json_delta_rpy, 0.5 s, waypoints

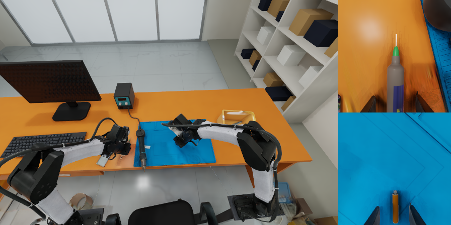R 347 -87 37, 30 23 -93, 62 -78 1, 33. L 342 224 15, 39 -12 -91, -30 -95 0, 44. Camera -78 -3 806, 64 -4 -76, -8 -100 -1

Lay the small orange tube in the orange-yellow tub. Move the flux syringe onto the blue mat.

{"right": {"position": {"x": -4.6, "y": -6.8, "z": -20.6}, "rotation": {"roll": -1.0, "pitch": 1.2, "yaw": 0.1}, "grip": 0.37}}
